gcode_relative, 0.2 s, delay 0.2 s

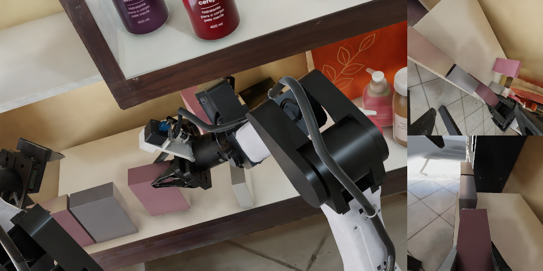R 305 134 124, 5 94 -33, 99 -1 12, 30. L 262 288 214, 57 -26 -78, 61 -49 61, 91. Camera -298 -117 850, 67 16 -73, -6 -96 -27

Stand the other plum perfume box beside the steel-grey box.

T1 G91 G1 X0.4 Y0.6 Z-7.0 A-1.6 B2.1 C-1.1 S0.0
T2 G91 G1 X0.0 Y0.0 Z0.0 A0.0 B0.0 C0.0 S91.8
